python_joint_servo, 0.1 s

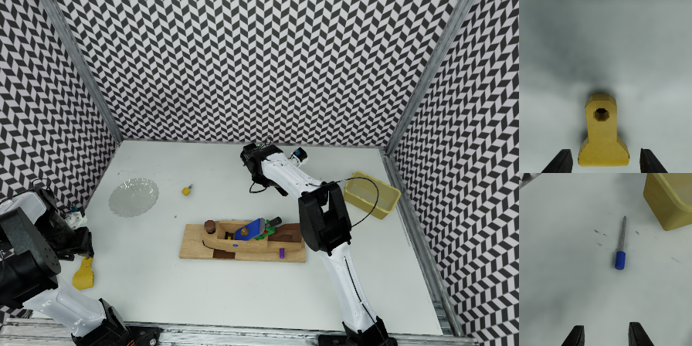R joints 32 138 122 -72 48 85, 468 -155 96, 41 -62 -67, -81 -58 4, 33. L joints 39 94 62 -61 -1 26, 200 473 55, -8 -3 -100, 23 -97 1, 50. Camera -110 -51 817, 65 2 -76, 4 -100 1
right.servo_j([0.556, 2.404, 2.130, -1.251, 0.832, 1.476])
right.gripper.move(0.033)
left.servo_j([0.686, 1.649, 1.076, -1.068, -0.021, 0.450])
left.gripper.move(0.050)

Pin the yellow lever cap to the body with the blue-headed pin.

right.servo_j([0.525, 2.474, 2.095, -1.204, 0.947, 1.607])
right.gripper.move(0.034)
left.servo_j([0.690, 1.649, 1.075, -1.065, -0.025, 0.450])
